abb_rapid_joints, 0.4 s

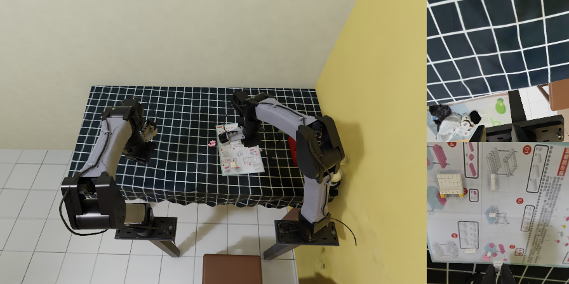R joints 32 112 88 -64 1 -70, 316 -80 71, 3 1 -100, 98 21 3, 6. L joints 3 74 63 -78 1 18, 201 292 137, -1 0 -100, -25 -97 0, 26. Camera -174 30 879, 52 2 -85, 3 -100 -1
T_ROB_R: MoveAbsJ [32.1,112.0,87.6,-63.5,1.0,-70.3], vmax, fine, tool0;
T_ROB_R: g_MoveTo 6.5;
T_ROB_L: MoveAbsJ [2.6,74.4,62.8,-78.1,0.8,17.6], vmax, fine, tool0;
T_ROB_L: g_MoveTo 25.6;

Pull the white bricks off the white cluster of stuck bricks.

T_ROB_R: MoveAbsJ [31.8,111.1,86.6,-65.5,1.2,-71.3], vmax, fine, tool0;
T_ROB_R: g_MoveTo 3.8;
T_ROB_L: g_MoveTo 26.2;
